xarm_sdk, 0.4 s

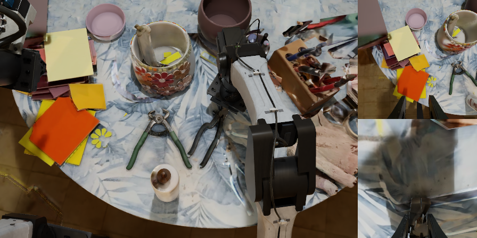R 414 -110 18, 0 -1 -100, -35 -94 1, 27. L 304 266 293, 50 -2 -87, -2 -100 1, 32. Camera 60 -55 870, 32 7 -94, 20 -98 0
right.set_servo_cartesian([414.2, -110.4, 18.4, 179.3, -0.4, -20.3])
right.set_gripper_position(246)
left.set_servo_cartesian([304.3, 265.5, 293.4, 179.1, -29.8, -0.8])
left.set_gripper_position(293)

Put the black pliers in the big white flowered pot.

right.set_servo_cartesian([415.4, -108.3, 57.7, 179.5, -0.8, -19.8])
right.set_gripper_position(0)
left.set_servo_cartesian([304.2, 265.5, 293.6, 179.1, -29.9, -0.9])
